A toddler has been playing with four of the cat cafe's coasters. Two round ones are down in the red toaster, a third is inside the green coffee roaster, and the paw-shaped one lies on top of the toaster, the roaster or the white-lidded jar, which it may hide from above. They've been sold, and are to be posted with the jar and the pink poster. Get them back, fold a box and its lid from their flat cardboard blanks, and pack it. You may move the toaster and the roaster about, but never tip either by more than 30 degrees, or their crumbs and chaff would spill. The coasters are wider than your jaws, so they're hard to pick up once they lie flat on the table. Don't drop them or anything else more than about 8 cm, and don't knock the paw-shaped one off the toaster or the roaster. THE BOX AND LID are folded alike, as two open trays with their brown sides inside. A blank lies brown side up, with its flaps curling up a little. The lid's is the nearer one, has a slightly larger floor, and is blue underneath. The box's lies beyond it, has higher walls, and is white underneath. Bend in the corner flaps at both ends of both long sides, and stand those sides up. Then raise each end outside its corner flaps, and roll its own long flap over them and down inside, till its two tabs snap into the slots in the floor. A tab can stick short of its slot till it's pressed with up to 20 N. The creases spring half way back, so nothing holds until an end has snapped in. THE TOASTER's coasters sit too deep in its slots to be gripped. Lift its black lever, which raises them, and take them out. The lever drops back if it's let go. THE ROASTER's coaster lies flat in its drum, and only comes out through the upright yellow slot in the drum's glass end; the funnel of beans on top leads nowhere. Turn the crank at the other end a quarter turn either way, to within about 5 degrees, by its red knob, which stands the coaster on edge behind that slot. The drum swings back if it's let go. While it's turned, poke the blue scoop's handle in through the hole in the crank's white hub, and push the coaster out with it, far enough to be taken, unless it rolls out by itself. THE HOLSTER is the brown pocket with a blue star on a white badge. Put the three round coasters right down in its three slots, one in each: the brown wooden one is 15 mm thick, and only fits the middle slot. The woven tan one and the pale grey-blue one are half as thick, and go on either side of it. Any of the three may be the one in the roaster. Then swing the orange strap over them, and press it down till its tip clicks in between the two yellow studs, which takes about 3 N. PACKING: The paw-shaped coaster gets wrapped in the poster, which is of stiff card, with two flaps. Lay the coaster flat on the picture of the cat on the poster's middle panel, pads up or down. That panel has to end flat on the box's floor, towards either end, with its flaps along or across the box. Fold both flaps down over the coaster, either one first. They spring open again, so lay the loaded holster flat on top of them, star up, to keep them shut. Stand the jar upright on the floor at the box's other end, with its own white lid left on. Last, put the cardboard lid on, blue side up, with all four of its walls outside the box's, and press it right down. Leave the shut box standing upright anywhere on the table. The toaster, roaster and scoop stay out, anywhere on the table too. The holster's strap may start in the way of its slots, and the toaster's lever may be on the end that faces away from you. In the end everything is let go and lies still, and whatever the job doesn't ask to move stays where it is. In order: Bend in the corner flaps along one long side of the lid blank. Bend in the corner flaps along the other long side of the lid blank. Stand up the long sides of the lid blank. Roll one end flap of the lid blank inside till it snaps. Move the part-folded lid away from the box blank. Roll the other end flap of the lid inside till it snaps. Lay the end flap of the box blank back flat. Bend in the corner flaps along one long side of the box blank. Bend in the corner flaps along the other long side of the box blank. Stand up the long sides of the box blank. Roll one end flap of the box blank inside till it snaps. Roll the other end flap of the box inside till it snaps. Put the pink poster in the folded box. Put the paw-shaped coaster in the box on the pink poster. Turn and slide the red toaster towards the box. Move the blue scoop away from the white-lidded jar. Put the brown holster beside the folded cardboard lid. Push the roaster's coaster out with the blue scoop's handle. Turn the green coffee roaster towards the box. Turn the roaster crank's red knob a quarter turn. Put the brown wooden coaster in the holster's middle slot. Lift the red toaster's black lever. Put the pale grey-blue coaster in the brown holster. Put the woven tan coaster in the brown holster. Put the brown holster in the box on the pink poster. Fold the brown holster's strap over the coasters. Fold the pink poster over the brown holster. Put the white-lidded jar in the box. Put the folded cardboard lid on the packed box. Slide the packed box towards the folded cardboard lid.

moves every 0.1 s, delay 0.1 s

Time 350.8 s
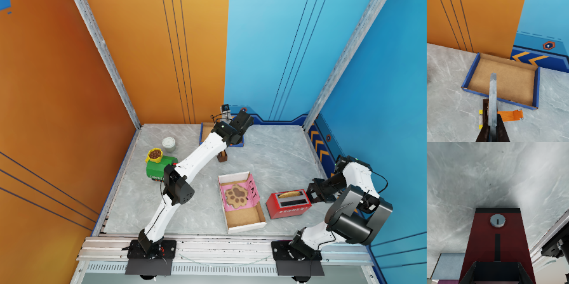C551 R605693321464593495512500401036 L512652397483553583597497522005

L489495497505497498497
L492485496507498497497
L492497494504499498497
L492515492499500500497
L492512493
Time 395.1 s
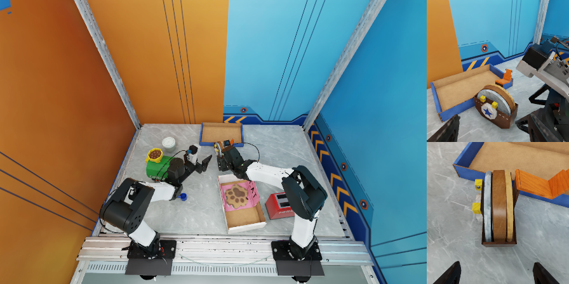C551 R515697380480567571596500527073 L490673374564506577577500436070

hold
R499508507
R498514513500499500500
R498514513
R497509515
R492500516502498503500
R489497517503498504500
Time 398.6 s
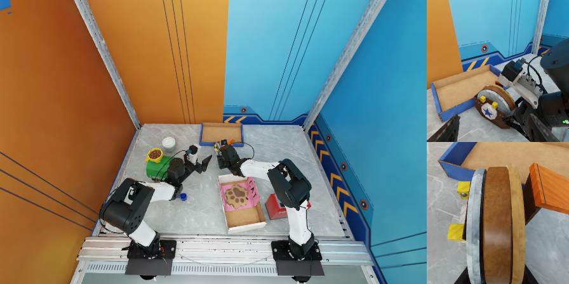C551 R513707390480567571596499528044 L490673374564505577577500436070

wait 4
R500496500
R500492500
R501490500
R501489500500499500490
R502489500500498501490 L506509504
R503489500500497501490 L513518508
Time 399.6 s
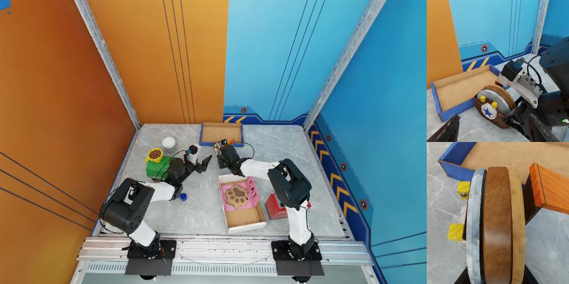C551 R513707390480567571596499528044 L490673374564505577577500436070

R505489500500494500490 L518528513
R506489500501491500490 L520533516
R510490501501485500490 L520525520
R514490500501480500490 L520517521504497498500
R516490500502476501490 L519516521504497498500
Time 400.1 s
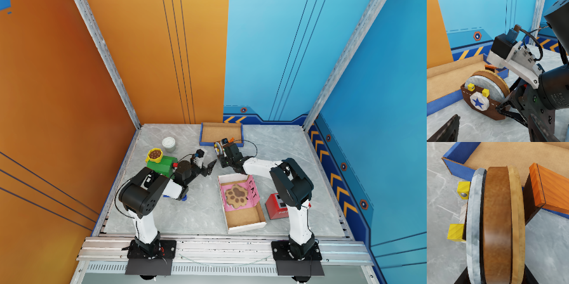C551 R515706391473568568593500537044 L497686376566509575575499434070

R517491501502474500490 L517519520503497498500
R516491501503473500490 L514520518503497498500
R514491500503472500490 L512521517502498498500
R506491497503478500490 L507514512502498498500
R502491496502480500490 L504513511502498499500
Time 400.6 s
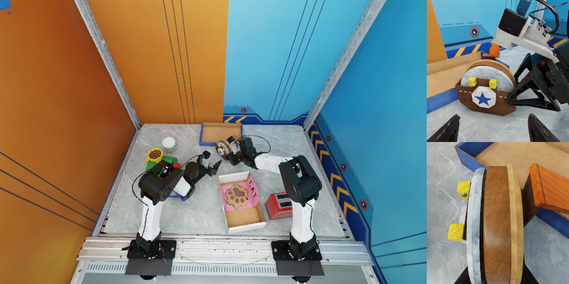C551 R523706394455568557579500561044 L504694381565508575575500434070

R499491496502481500490 L503512510502498499500
R498491497501484501490 L503513510
R495492497502487502490 L502515509
R493493497502491502490 L501514508
R492493497502493502490 L501513509
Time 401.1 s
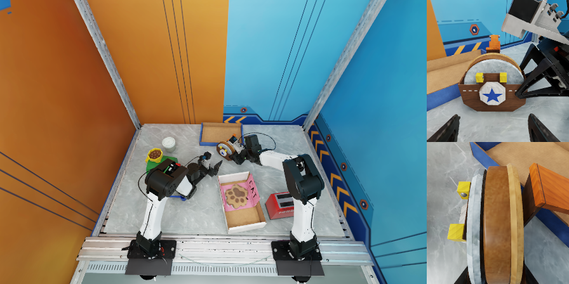C551 R526706394448569550569499573044 L505698383565506575576500435070

R492493498501494503490 L501514509
R492493498501494503490 L500512507
R492495498501495503490 L500510506
R492496498501495503490 L500507505
R492498498501496503490 L500507505
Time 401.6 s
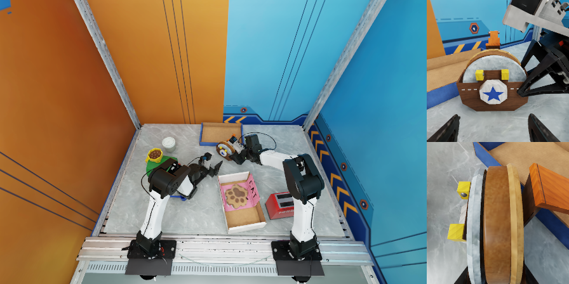C551 R526706394447569549567498574044 L505700384565505576576500435070

R492500498501496503490 L500508505
R492500498501496503490 L500508505
R493499498501496502490 L500509505
R494499498501497502490 L500508504
R494499498501497502490 L500506503
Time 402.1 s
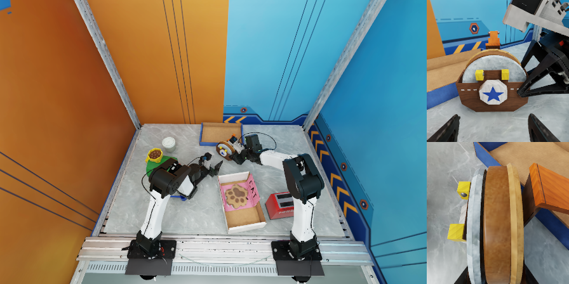C551 R526706394446569549567499575044 L505701384565505576576500435070

R494499498500497502490 L500505504
R494499498500497502490 L499505504
R494499498501497502490 L499505504
R494499497501497502490 L500505503
R493499497501497502490 L500505503
R494499498500497502490 L500505503
R494499498500497502490 L499506503
R494499498501497502490 L500505503
R494499498501497502490 L500505503
R494499498501497502520 L500506503
R494499498500497502520 L499506504
R494499498501497502519 L499506504
